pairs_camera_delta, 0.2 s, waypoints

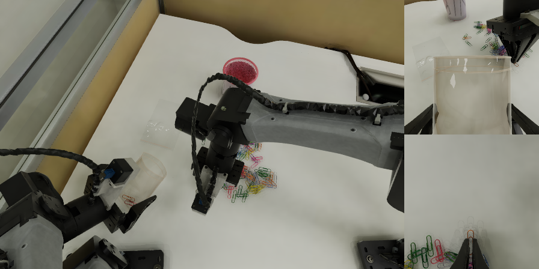R 20 126 566, -17 73 66, -92 -35 15, 6. L -133 105 511, 61 -27 75, 67 68 -30, 83. Camera 592, 2 -44 -90

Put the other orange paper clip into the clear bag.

R: position x=-2 y=-23 z=-43 rotation rx=-6.3 ry=+2.4 rz=+12.9 grip=-4 | L: position x=+0 y=+0 z=+0 rotation rx=-0.1 ry=+0.0 rz=+0.0 grip=-3
